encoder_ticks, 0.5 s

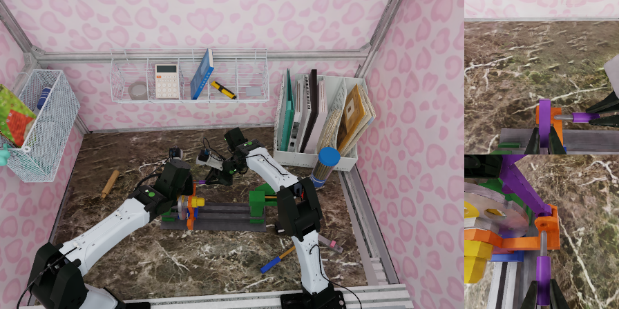R joints 25 128 109 -51 -46 -47, 397 16 122, -11 75 -65, 97 -6 -23, 13. L joints -37 89 70 -26 -23 -25, 382 99 190, 74 -8 -67, -7 -100 3, 9. Camera -88 -45 979, 57 -3 -82, -5 -100 0
2330,3500,3285,1464,1523,1514,13,1625,3065,2842,1751,1786,1764,9

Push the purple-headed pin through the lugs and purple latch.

2333,3507,3300,1456,1522,1518,0,1625,3068,2819,1774,1784,1764,0
